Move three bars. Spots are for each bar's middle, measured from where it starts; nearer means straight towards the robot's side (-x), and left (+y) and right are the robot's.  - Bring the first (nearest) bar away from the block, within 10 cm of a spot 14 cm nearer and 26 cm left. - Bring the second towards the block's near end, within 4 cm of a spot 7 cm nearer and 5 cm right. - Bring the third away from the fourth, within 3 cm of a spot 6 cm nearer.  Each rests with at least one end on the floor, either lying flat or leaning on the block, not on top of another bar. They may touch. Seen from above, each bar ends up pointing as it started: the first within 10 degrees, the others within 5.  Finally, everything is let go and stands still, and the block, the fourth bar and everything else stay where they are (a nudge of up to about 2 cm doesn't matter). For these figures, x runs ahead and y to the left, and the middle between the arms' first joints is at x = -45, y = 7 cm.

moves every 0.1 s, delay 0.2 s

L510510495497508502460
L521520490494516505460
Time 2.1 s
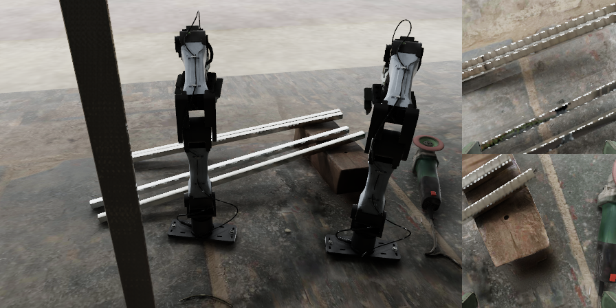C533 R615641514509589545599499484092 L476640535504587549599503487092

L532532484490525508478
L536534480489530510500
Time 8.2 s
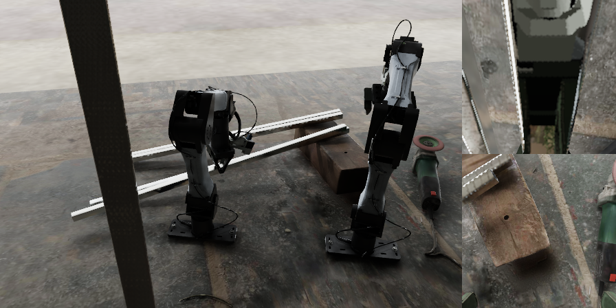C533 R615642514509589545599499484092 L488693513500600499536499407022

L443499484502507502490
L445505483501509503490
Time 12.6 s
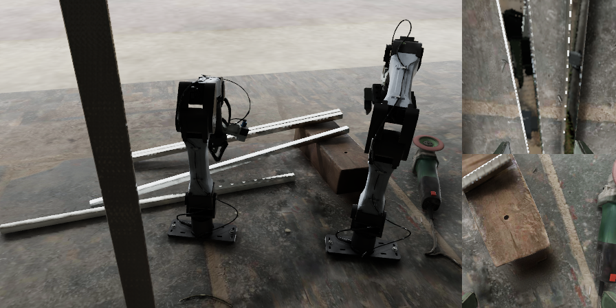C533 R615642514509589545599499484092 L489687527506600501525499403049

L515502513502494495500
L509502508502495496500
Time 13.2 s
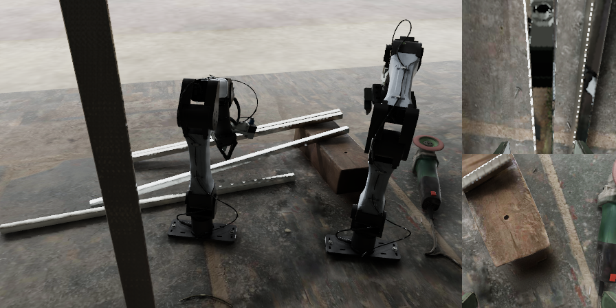C533 R615642514509589545599499484092 L495690532508600504529501404049

L503499500500497497500
L503499500500498497500
L503499499499498497500
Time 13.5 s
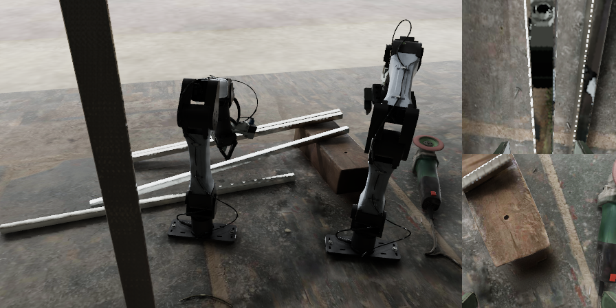C533 R615642514509589545599499484092 L495690532509600504529501404049

L503499499499498497500
L503499499499498497500
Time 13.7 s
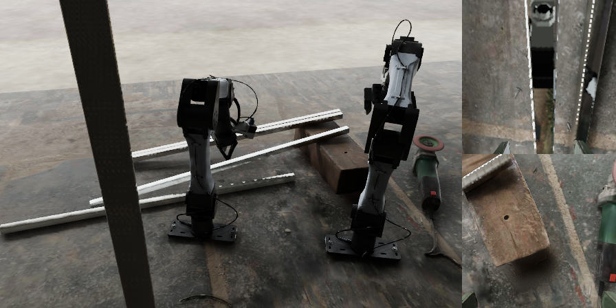C533 R615642514509589545599499484092 L495690532509600504529501404049

L503499499499498497500
L503499499499498498500
L502499500500498498500
hold
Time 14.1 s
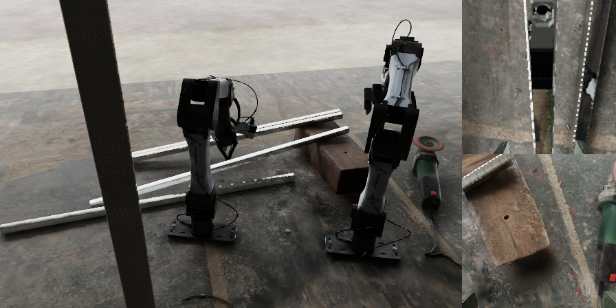C533 R615642514509589545599499484092 L495690532510599504529501404049

hold
hold
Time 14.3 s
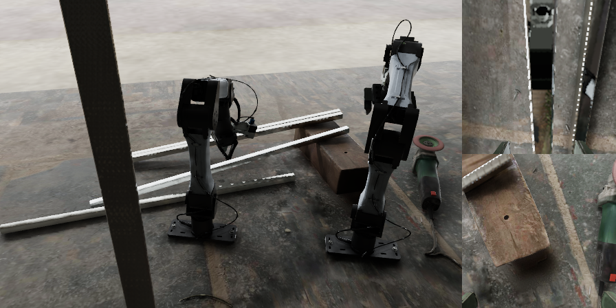C533 R615642514509589545599499484092 L495690532510599504530501405049

L502508499
L503517499
L503525497
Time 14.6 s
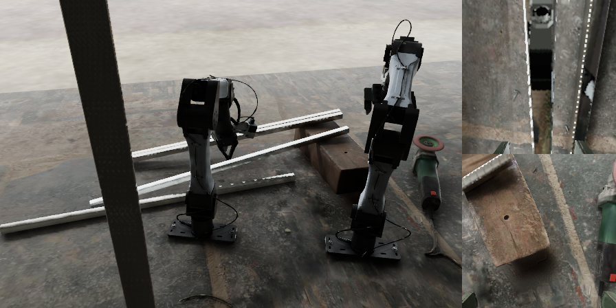C533 R615642514509589545599499484092 L495690532510599504530501405049

L504528497
L504526497
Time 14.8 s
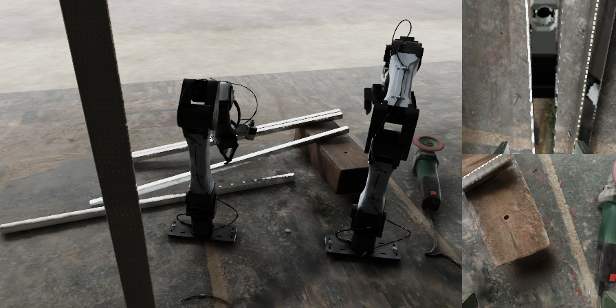C533 R615642514509589545599499484092 L496693532511599505531502405049

L504523496
L503513497498499500460
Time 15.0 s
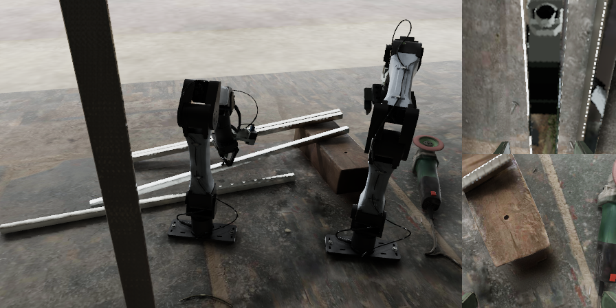C533 R615642514509589545599499484092 L496698532511599505531502405049

L502506498498499500460
L501501499499500500470
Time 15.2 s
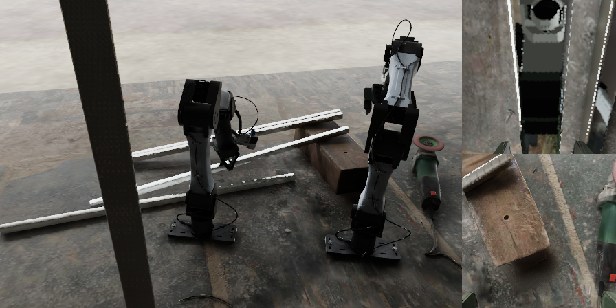C533 R615642514509589545599499484092 L497701532511599505531501405039

L501501499499500500479
L502501499499500500478
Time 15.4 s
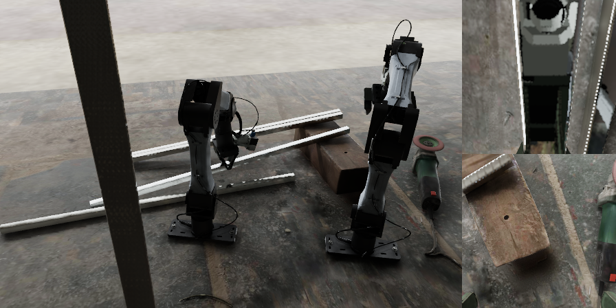C533 R615642514509589545599499484092 L497702532511599505531501405022

L501501499499500500478
L501501499
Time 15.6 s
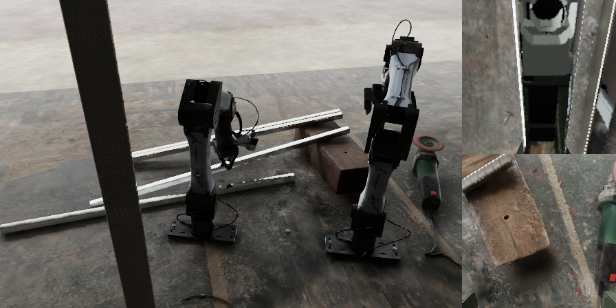C533 R615642514509589545599499484092 L497702532511599505531501405022

L501501499
L501501499
L501501499
L501501499
L501501499
L501501499
L501501499
L501491499
L501481499
L503470499
L503460504504500500490
L509459501507501500490
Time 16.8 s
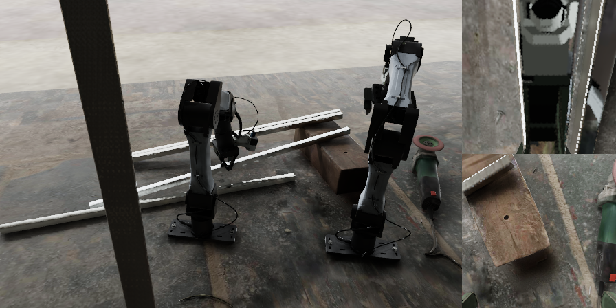C533 R615642514509589545599499484092 L497701529511599500532496405022

L514460494509500499490
L518467486510500499490
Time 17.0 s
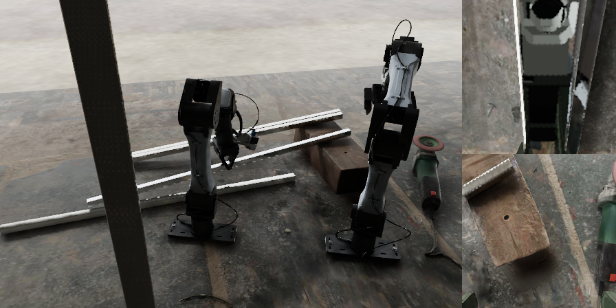C533 R615642514509589545599499484092 L497698527510599496531493405022

L519474482509499498490
L517485476507498499490
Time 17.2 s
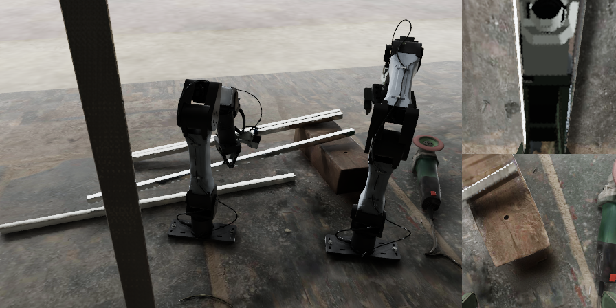C533 R615642514509589545599499484092 L499695524510600497530495405022

L514493473504497499490
L511500477503497500490
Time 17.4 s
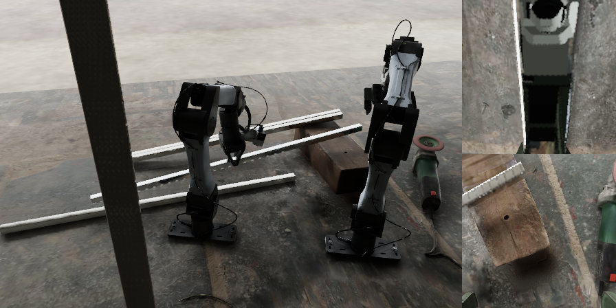C533 R615642514509589545599499484092 L503692521511599501529498404022

L508504484504497500490
L505509492504497500490
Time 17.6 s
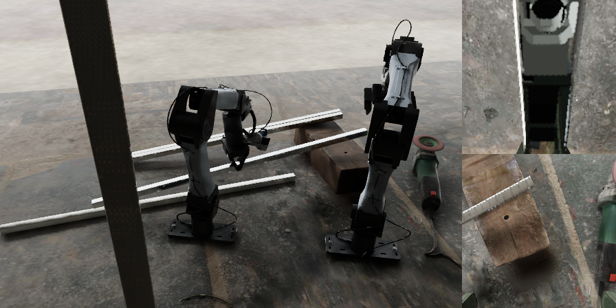C533 R615642514509589545599499484092 L505693515510599500528497404022

L503510499505497499490
L501509502505498499490
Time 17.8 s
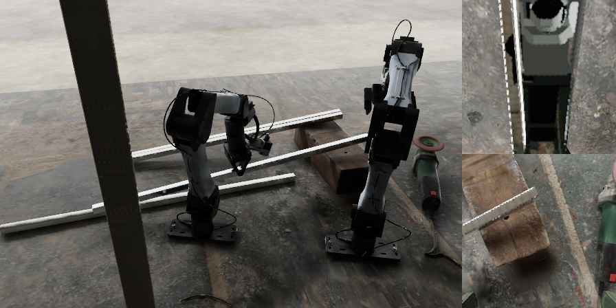C533 R615642514509589545599499484092 L507696512510600499529496404022

L501507504505499499490
L501505504505499499490
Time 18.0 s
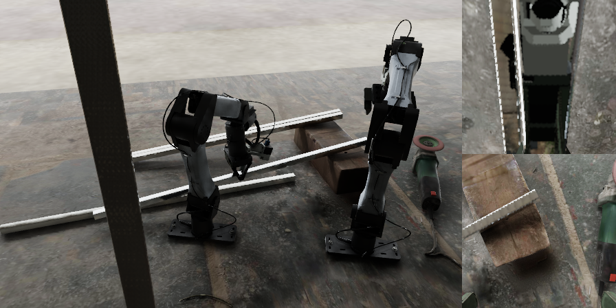C533 R615642514509589545599499484092 L507700511510600500531497405022

L500505503504499500490
L498504501
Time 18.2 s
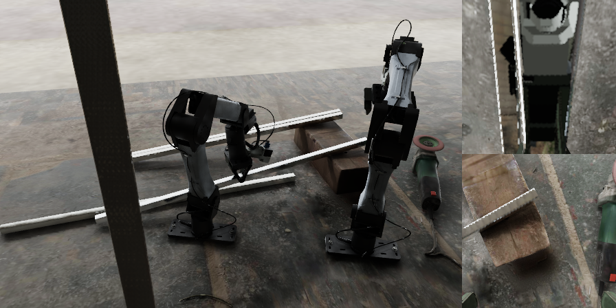C533 R615642514509589545599499484092 L507701511511599501531498405022

L498506501
L498505500
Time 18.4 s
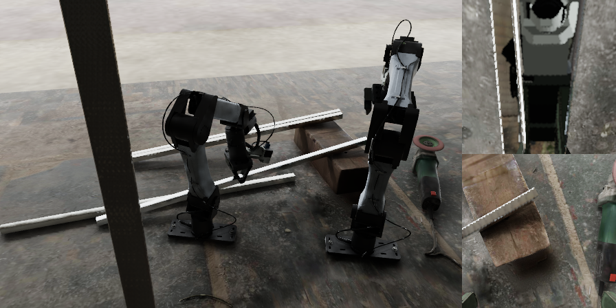C533 R615642514509589545599499484092 L507702512511599503531499405022

L499505499
L499505499
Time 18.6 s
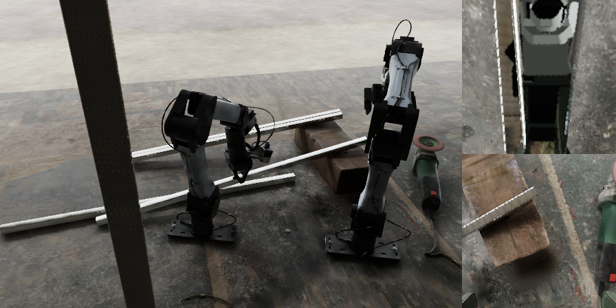C533 R615642514509589545599499484092 L507702512511599504531501405022

L499505499
L499505499
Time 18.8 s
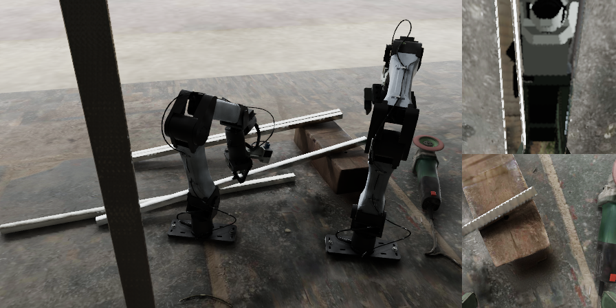C533 R615642514509589545599499484092 L507702512511599504531501405022

L499505499
L499505499
L499505499
L499502499499500500526
L499499499499500500526
L499485502500501500523
L498470506
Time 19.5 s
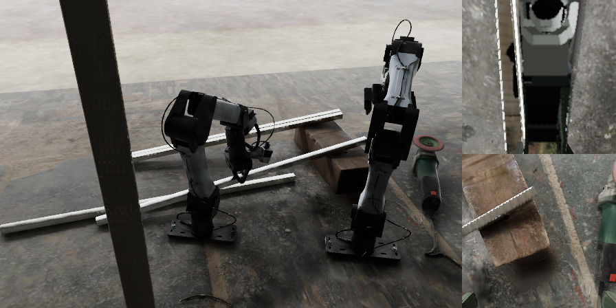C533 R615642514509589545599499484092 L507702512511599504531500405046

L498457519
L498451533505501498500
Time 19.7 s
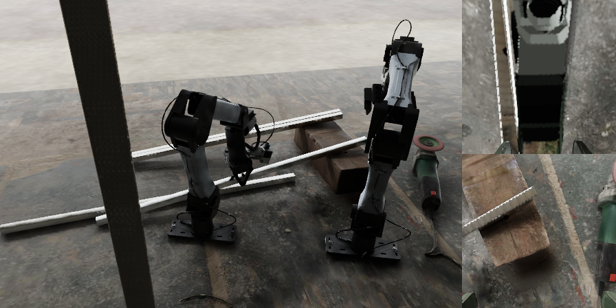C533 R615642514509589545599499484092 L507701511510600501531498405048

L494464546505503498487
L490479553503505499487
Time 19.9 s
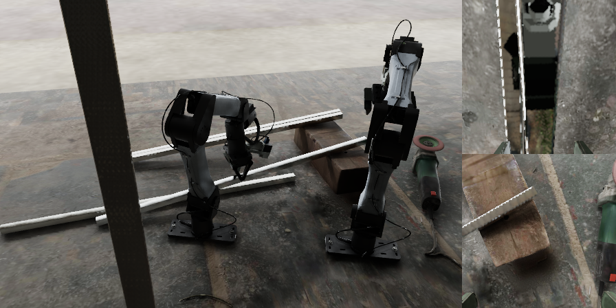C533 R615642514509589545599499484092 L506692514510599502532499405048

L486489562502507500493
L484490569502509499500
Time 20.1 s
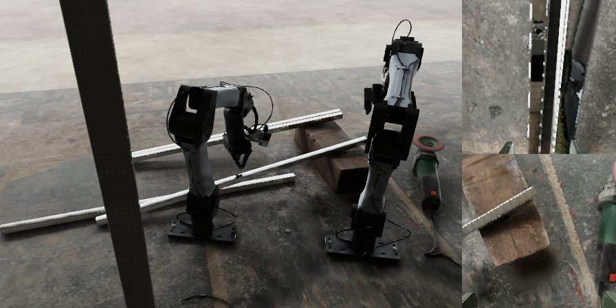C533 R615642514509589545599499484092 L506689520511599503533499405040

L483490571503510499500
L482490570503510499500
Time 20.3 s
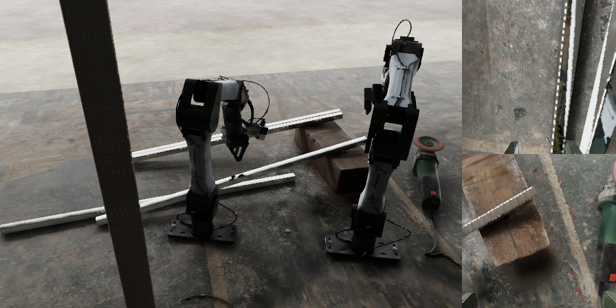C533 R615642514509589545599499484092 L504689530510599502532499405036

L483490565503510499500
L484490562503509499500
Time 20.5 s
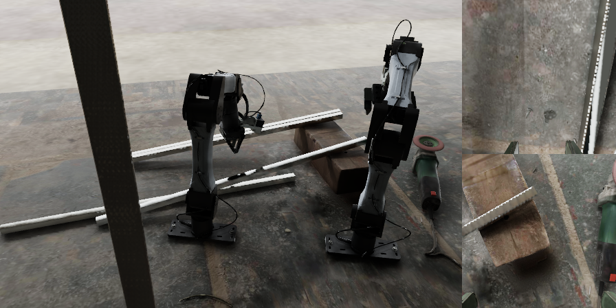C533 R615642514509589545599499484092 L501689545511599501528498404036

L485490555503508499500
L486491551503507499500
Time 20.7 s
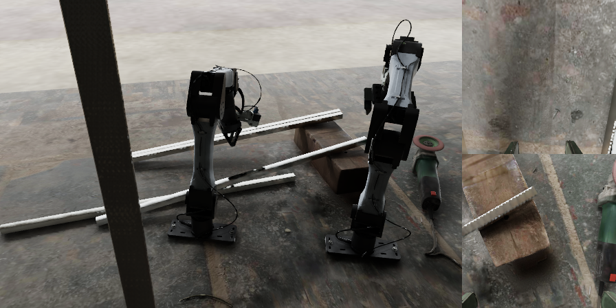C533 R615642514509589545599499484092 L499688553511599501526498403036

L487494544503506499500
L488498539503506499500
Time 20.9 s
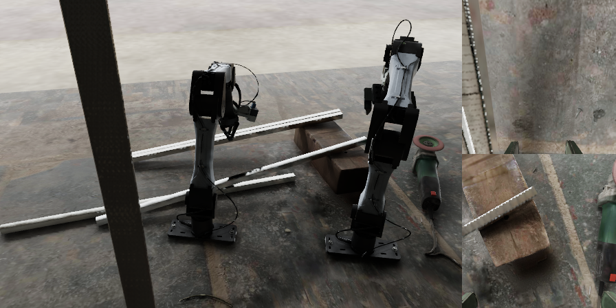C533 R615642514509589545599499484092 L497688563511599501523498403036

L490504528503505500500
L491508520502504500500
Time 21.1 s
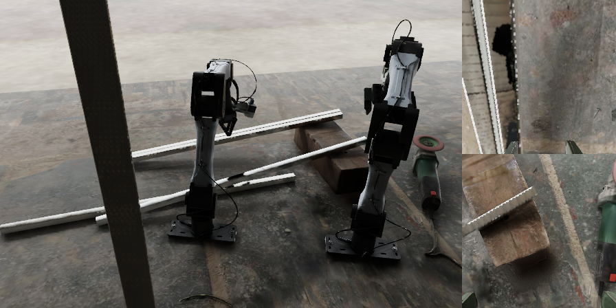C533 R615642514509589545599499484092 L496688570512599501521499402036

L493508511502503500500
L493506509
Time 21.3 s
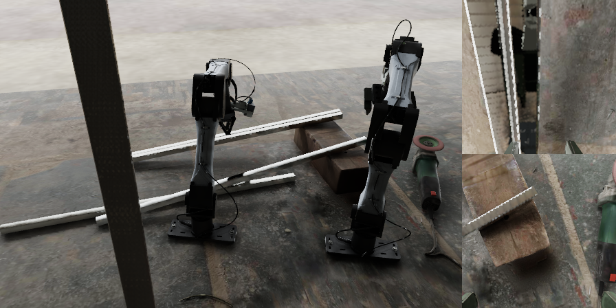C533 R615642514509589545599499484092 L495690572512599501519498402036

L493502507
L493502502
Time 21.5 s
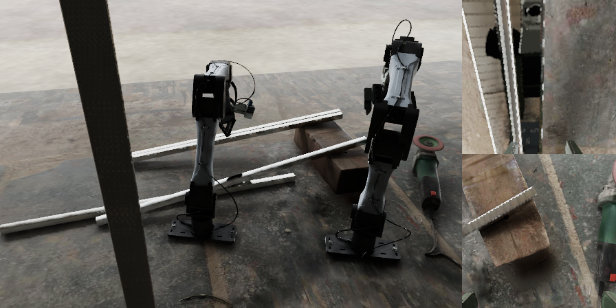C533 R615642514509589545599499484092 L495691574512599502518499402036

L493502501
L493502501
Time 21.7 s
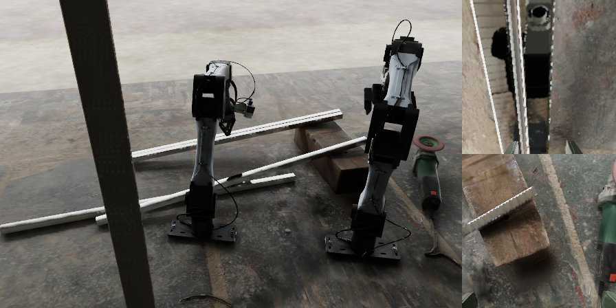C533 R615642514509589545599499484092 L495691574512599502518500402036

L493502501
L493502501
L493502501
L493501501
L493501501
L494501501
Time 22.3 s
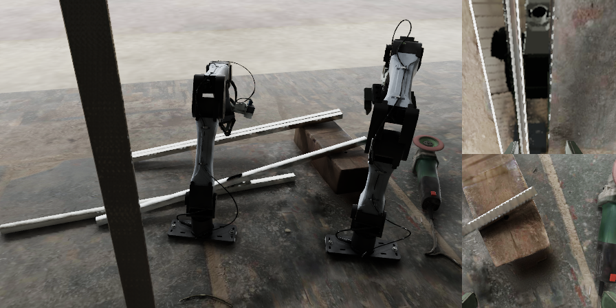C533 R615642514509589545599499484092 L495691574512599502518500402036

L496501501
L496501501
